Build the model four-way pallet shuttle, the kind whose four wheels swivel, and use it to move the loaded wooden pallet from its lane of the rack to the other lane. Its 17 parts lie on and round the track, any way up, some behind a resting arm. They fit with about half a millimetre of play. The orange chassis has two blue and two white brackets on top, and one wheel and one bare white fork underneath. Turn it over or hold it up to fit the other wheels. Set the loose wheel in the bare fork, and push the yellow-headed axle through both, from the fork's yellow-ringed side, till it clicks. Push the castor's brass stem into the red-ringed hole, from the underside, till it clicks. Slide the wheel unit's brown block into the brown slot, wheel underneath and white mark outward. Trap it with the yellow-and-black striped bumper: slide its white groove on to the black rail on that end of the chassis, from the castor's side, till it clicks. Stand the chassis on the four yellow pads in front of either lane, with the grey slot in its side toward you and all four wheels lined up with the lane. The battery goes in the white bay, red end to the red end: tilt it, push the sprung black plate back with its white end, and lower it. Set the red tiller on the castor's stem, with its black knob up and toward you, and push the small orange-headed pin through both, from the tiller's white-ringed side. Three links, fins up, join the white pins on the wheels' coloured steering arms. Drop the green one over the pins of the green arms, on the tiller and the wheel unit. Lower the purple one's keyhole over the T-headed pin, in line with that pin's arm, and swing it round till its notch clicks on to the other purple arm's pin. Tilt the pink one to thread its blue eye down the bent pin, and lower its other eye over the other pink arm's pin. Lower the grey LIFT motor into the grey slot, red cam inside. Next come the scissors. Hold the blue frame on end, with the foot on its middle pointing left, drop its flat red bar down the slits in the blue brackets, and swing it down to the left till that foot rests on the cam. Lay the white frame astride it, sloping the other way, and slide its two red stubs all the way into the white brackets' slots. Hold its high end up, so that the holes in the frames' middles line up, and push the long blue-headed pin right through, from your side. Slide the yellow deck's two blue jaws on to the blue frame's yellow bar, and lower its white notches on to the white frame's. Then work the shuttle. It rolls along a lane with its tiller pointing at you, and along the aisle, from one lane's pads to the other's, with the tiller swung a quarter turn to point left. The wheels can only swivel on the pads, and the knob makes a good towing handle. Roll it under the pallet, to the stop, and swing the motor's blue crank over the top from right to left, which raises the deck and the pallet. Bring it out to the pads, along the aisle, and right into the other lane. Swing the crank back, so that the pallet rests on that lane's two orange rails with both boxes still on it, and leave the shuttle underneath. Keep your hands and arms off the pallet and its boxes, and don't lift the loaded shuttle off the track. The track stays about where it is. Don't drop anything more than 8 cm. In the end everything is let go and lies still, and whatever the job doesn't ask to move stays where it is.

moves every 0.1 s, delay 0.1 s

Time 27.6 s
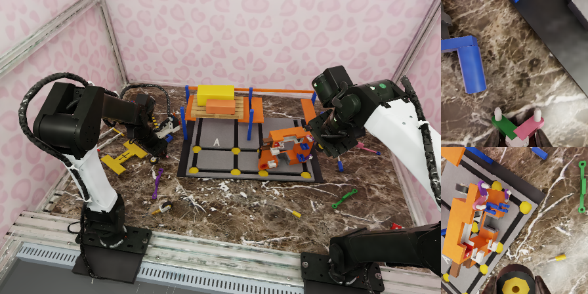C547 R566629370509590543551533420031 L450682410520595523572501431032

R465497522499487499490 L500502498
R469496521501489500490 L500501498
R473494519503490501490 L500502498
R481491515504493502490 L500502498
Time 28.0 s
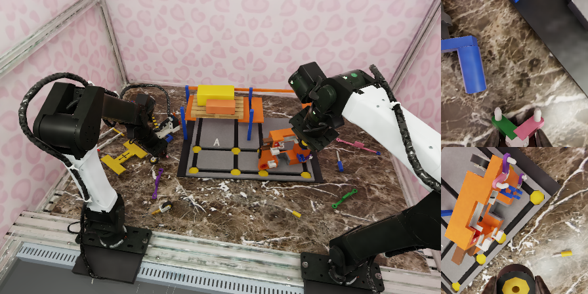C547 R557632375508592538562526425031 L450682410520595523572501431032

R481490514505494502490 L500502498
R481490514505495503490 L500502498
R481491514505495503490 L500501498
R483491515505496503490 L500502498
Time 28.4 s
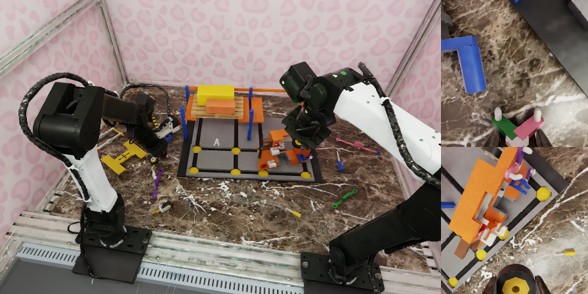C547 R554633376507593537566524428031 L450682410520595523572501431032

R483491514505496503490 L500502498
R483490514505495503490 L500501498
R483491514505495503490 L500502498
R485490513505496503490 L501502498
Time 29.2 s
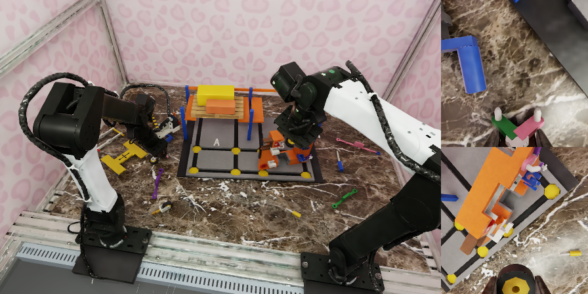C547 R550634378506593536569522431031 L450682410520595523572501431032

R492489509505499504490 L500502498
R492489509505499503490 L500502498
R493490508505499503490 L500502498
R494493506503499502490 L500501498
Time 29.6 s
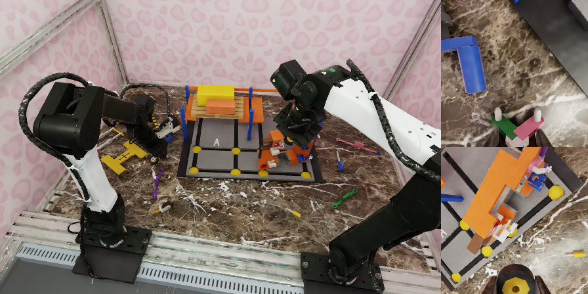C547 R549632379504592539569525432031 L450682410520595523572501431032

R497498503 L500502498
R498499501 L500502498
L500502498
L500502498
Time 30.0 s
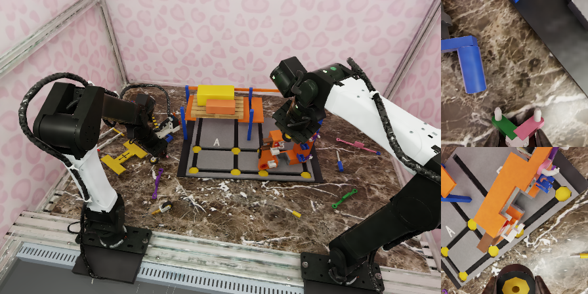C547 R548631380503591541569528433031 L450682410520595523572501431032

L500502498
R489505504499496499490 L500502498
R477509507498493498490 L500502498
R468513510497490498490 L500502498
R465514510497489497490 L500502498
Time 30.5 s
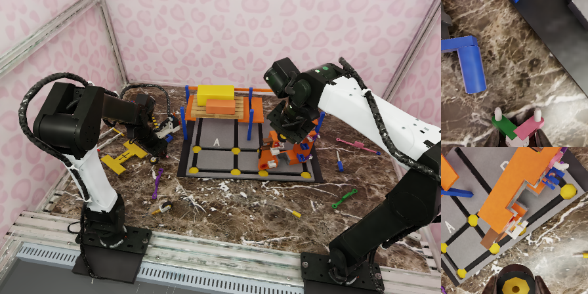C547 R543633382502592539573525436031 L450682410520595523572501431032

R466513509498490498490 L500502498
R466513507498490498490 L500502498
R467514505498490498490 L500502498
R467515504498490497490 L500502498
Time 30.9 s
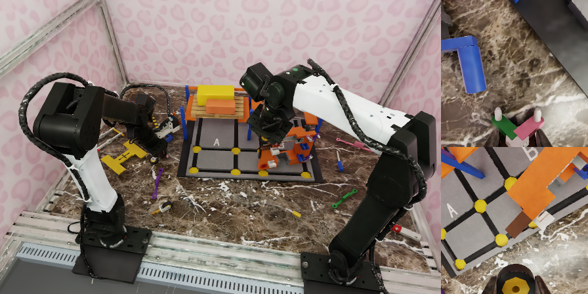C547 R531638384501593536581521445031 L450682410520595523572501431032

R467516502498490497490 L500502498
R467517502498490497490 L500502498
R468518500498490497490 L500501498
R469519499498491497490 L500502498
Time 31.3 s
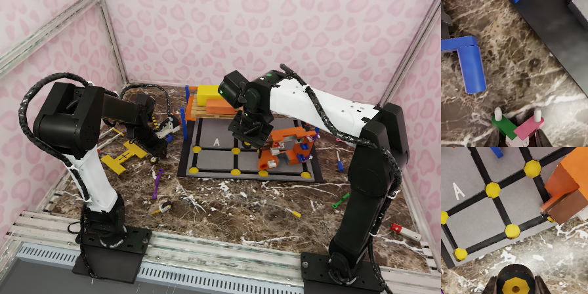C547 R520643385499594534587517454031 L450682410520595523572501431032

R470519498498491497490 L500502498
R470519497498491497490 L500502498
R470520496498491497490 L500502498
R470521494498491497490 L500501498
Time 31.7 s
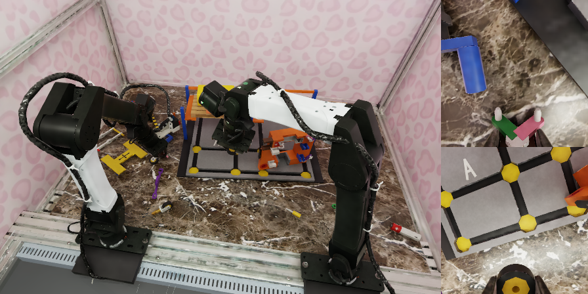C547 R509650384499595532592513464031 L450682410520595523572501431032

R471522492498491496490 L500501498
R472522491498491496490 L500502498
R473523491498491496490 L500501498
R474523490498491496490 L500502498
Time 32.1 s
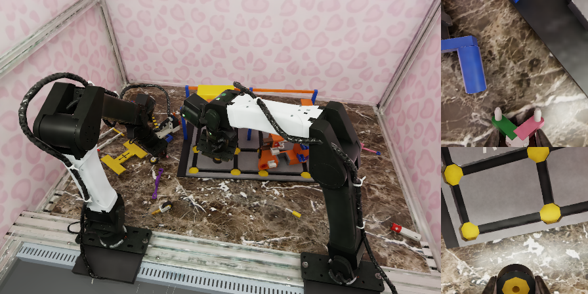C547 R498657381498596530596510474031 L450682410520595523572501431032

R475524489498491496490 L500501498
R476524488498491496490 L500501498
R477525487498492496490 L500502498
R477525486498492496490 L500502498
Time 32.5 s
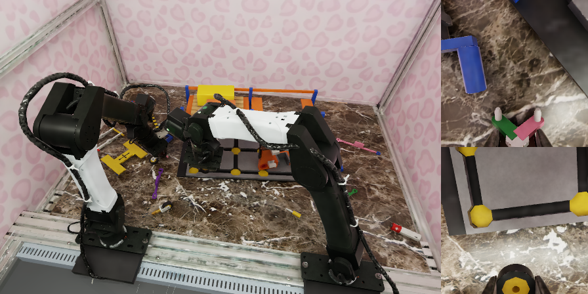C547 R489665378498596528598506484031 L450682410520595523572501431032

R479525485499492496490 L500501498
R482524486499493496490 L500501498
R488518489499494496490 L500501498
R493517494499497497490 L500502498
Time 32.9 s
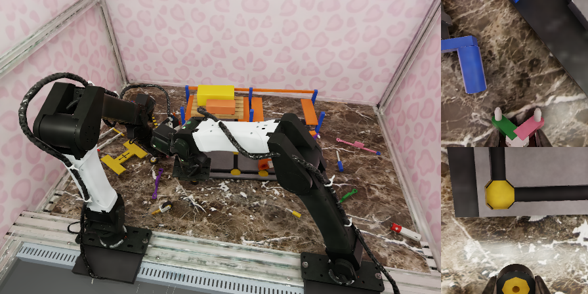C547 R481672372499597526600503493031 L450682410520595523572501431032

R498516497500498497490 L500502498
R500516498 L500501498
R501517497499499497490 L500501498
R503515497499499497490 L500502498
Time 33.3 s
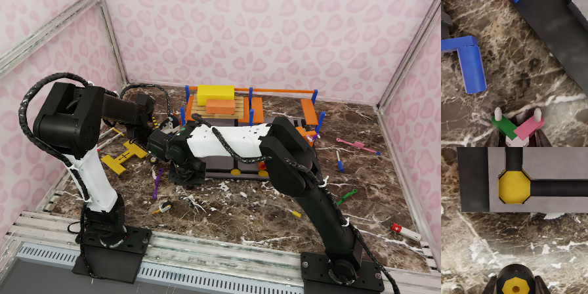C547 R478676372498596526600503496031 L450682410520595523572501431032

R506515497499500497490 L500501498
R507515497499500497490 L500501498
R508518496499500496490 L500502498
R510519496498500495490 L500502498
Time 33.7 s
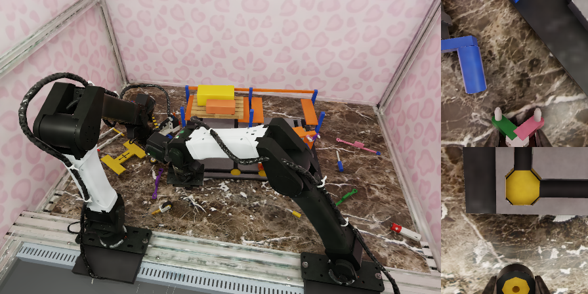C547 R477677372496596527600505497031 L450682410520595523572501431032

R510518496498500495490 L500502498
R511516495498500495490 L500501498
R511513495498501495490 L500502498
R511512495498501495490 L500501498
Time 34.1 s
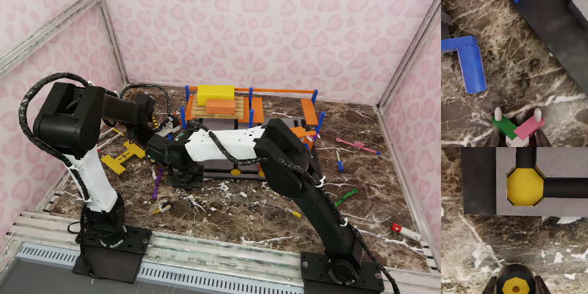C547 R477679372496596527600505497031 L450682410520595523572501431032

R511511496498501495490 L500502498
R511511496498501495490 L500501498
R511510496499501496490 L500501498
R509507497499501497490 L500501498
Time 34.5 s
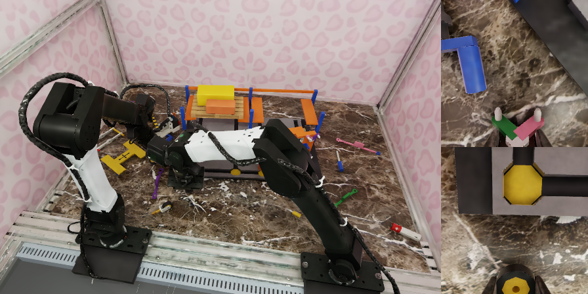C547 R478681372498597526600503497031 L450682410520595523572501431032

R506503498 L500502498
R501498501 L500502498
R500498501 L500501498
R500498501 L500501498
R500498501 L500501498
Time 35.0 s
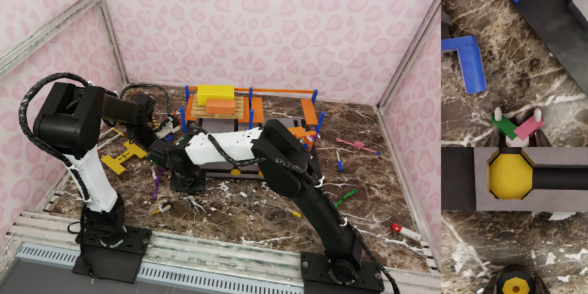C547 R479683371500597525600501497031 L450682410520595523572501431032

R500498501 L500501498
R500498501 L499501498
R500498501 L500501498
R500498500 L500501498
R500498500 L500502498
L500501498
L500502498
L500501498
L499501498
L500502498
L500501498
L500502498
L500501498
R501501502 L500501498
R502503503 L500502498
R502503503 L500502498
R501503504500500500490 L500501498
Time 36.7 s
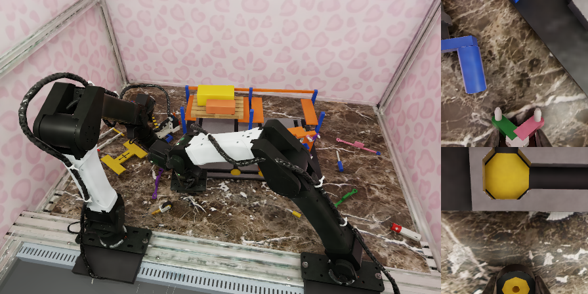C547 R480683370501597525600500496031 L450682410520595523572501431032

R500503504 L500501498
R499502504 L499502498
R499502504 L499501498
R499502504 L500501498
R499502504 L500502498
R499502504 L500502498
R499502503 L500501498
R499502502 L500501498
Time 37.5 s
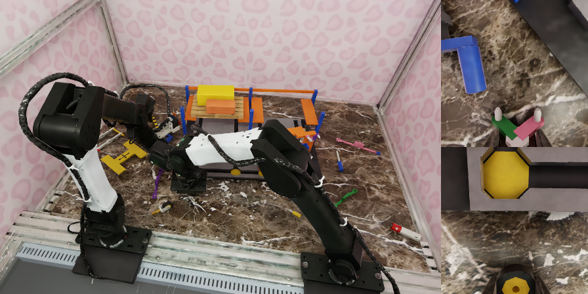C547 R480684370501597525600500496031 L450682410520595523572501431032

R500502501 L500501498
R501502501 L500501498
R501502500 L500501498
R500502500 L500501498
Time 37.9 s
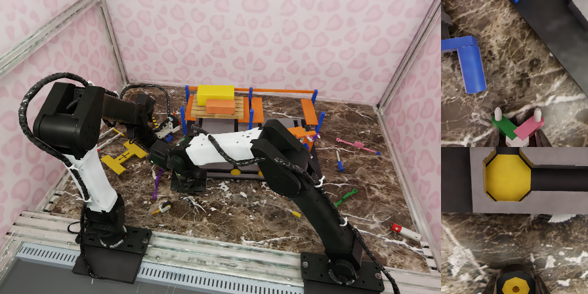C547 R480684371500597525600501496031 L450682410520595523572501431032

R500502499 L500501498
R500502499 L500501498
R500502499 L500501498
L500501498
L500501498
R501502499 L500501498
L500501498
L500502498
L500501498
L499501498
R500501500500500499524 L499502498
R500501500500500499524 L500501498
R500500500500500500521 L500501498
R500498501 L500501498
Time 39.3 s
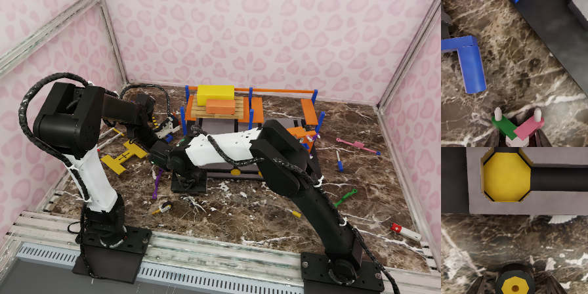C547 R480685371501597525600500496052 L450682410520595523572501431032

R500497501 L500501498
R500497500 L500501498
R499497500 L500501498
R499497500 L500501498
R498487497 L500501498
R497477493 L500501498
R498465490 L500502498
R496454490 L500501498
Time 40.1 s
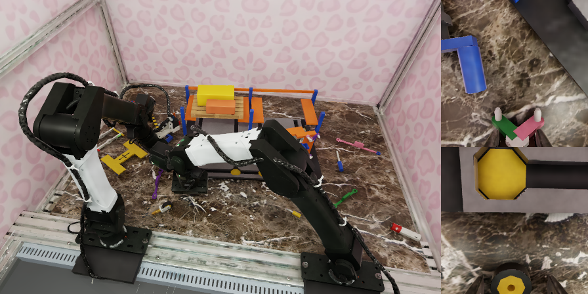C547 R481684370503597524600498496053 L450682410520595523572501431032

R495458491502500503500 L500501498
R496466494502500503500 L500501498
R499477496 L500501498
R499484498 L500501498
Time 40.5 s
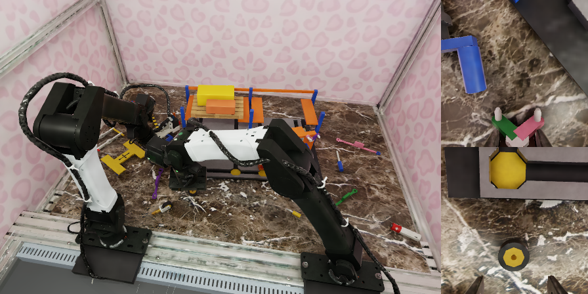C547 R480677368502597524600498497053 L450682410520595523572501431032

R497485499 L500501498
R497485499502501503500 L499501498
R496485500502500503500 L499501498
R496488500501500503500 L500501498
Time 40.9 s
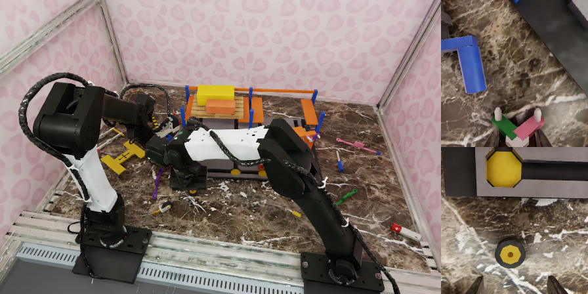C547 R481676368503597525600498497053 L450682410520595523572501431032

R497493500 L500501498
L500501498
R501502499 L500501498
R501502499 L500501498
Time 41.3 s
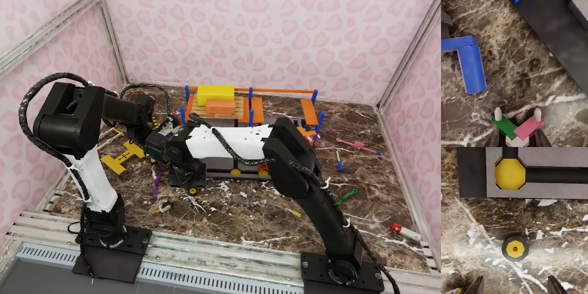C547 R480673368500597526600501497053 L450682410520595523572501431032

R500502499 L500501498
R500502499 L500501498
R500502499 L500501498
R500502499 L500501498
R500502500 L500501498
R500502500 L500501498
R500502499 L500501498
L500501498
L499501498
L499501498
L500501498
L500501498
L500501498
R496499504507499503488 L499489499
R492497508514497507488 L498477500500499500490
R489493511520497510492 L497465501501496499490
R484483516525497513500 L497453503503494498490
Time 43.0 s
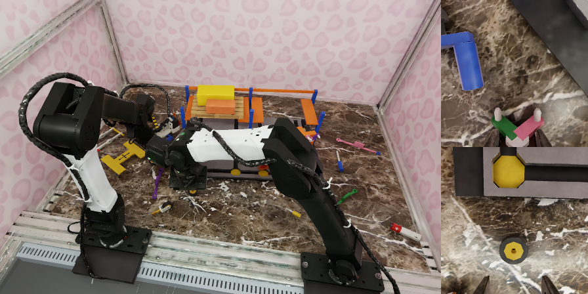C547 R480675367499596529600501498043 L450681408520596521572500431032

R480475520528497516500 L497444509507490497490
R482472522529498517500 L495441511508487496490
R486471520529500517500 L493444507508485495490
R488468519529501518500 L492445504507484495490
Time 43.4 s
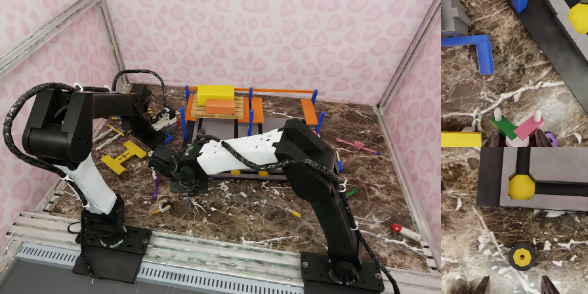C547 R479673369488587547599512503042 L450670408521595524577499436032

R491464517530502519500 L492445501507484495490
R494461515530504520500 L493444501508484494490
R498458513529505520500 L505451503508489493490
R501455512529507521500 L518458504508494492490
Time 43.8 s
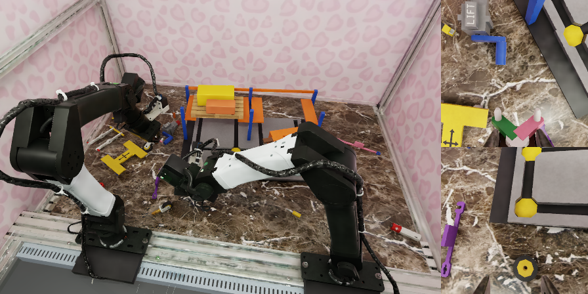C547 R479668370478573565597522508042 L448659407521593529585497447032

R508454509528508522500 L531467506507499491490
R514453507527509523500 L538471508507502490490
R520453504526511524500 L540471509508503489490
R524452502525512525500 L541471512509503489490
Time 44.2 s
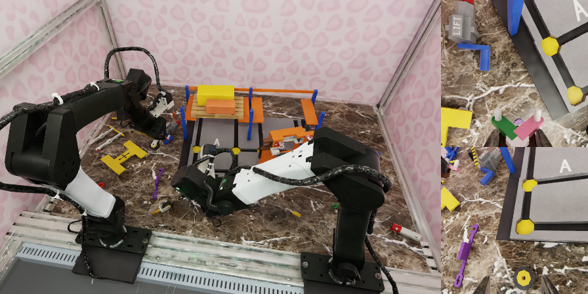C547 R484662370471553580593534510042 L456655405527592529585492448032

R529453500524513525500 L541471512510504488490
R535455498522514525500 L541471513510504488490
R527461500517512521500 L531472514509502490490
R529464499515512521500 L532472513509502490490
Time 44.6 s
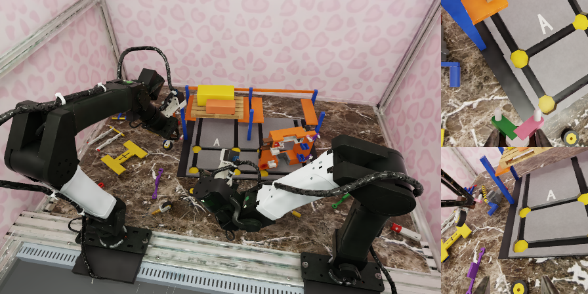C547 R494654368471533590587548511042 L467653404535589528581486443032

R533467497514512521500 L534471511509503489490
R532474496512511517500 L531471511509503490490
R530476497510510516500 L534470510508504489490
R528476497509510516500 L537469508508504488490
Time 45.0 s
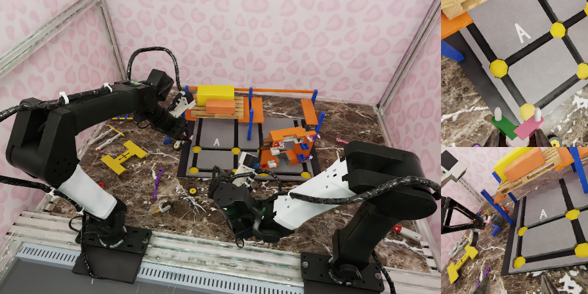C547 R503649366475519595581558510042 L474653402541587526578482440032

R528481496508509514500 L543468505508505487490
R525483496507508512500 L545468502508506486490
R517487499505506510500 L545467501507505486490
R511489500503505507500 L544466501507505486490
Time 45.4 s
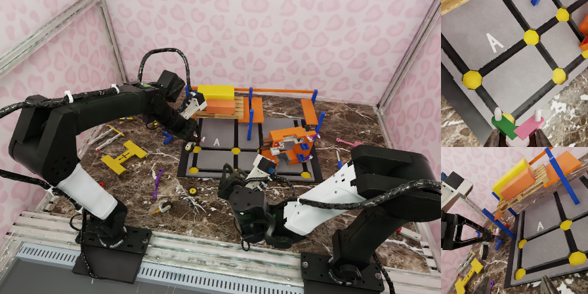C547 R509645365479512597576565509042 L485651399548585523572476435032

R506491500502503506500 L544465499506505485490
R505493500502503504500 L544465498506506485490
R504495500502502504500 L544465496505506485490
R504496500502502503500 L544464494505506485490
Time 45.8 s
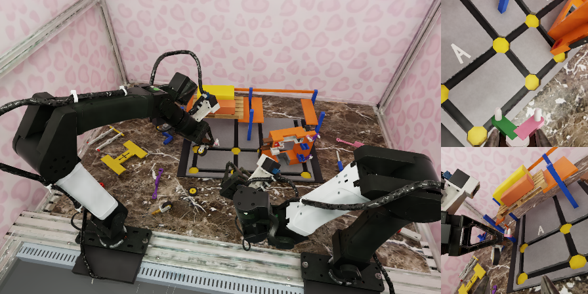C547 R511643365481510598574567508042 L495650394555582517566470431032

R503497500501502502500 L543463492505506485490
R502499500 L540463493505505485490
L533464498505504486490
L529466500505503487490
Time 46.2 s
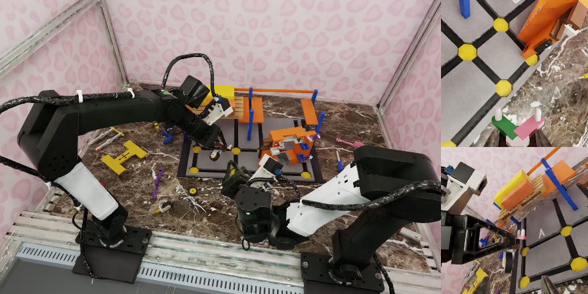C547 R512642365482508598572569507042 L505648388561578511559464427032

L526466501505502488490
L525466500506503488490
L524466501506502488490
L521467505506502489490
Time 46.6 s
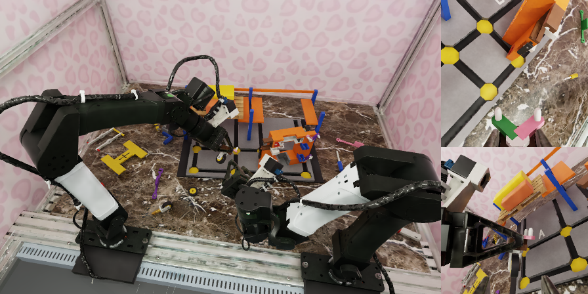C547 R512642365483508598572569507042 L509647385564576508555461427032

L520468505506501489490
L519468505506502489490
L520468503506502489490
L520468502506502489490
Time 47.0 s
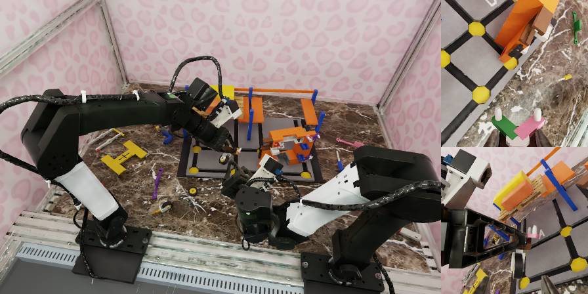C547 R512642365483508598572569507042 L511646383566575506554459426032

L518469504506502490490
L516470507506501490490
L514470509506500491490
L514470509507500491490
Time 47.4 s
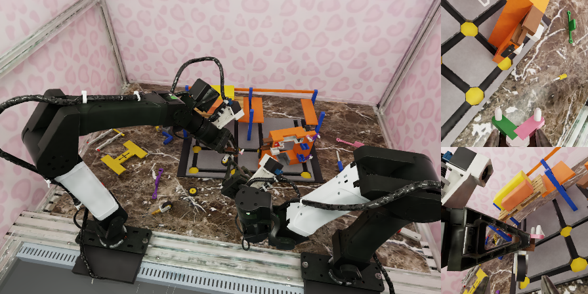C547 R512642365483508598572569507042 L512646382567574505552458426032

L513470509507500491490
L513470509507500491490
L511473508506500492490
L507480505505500494490
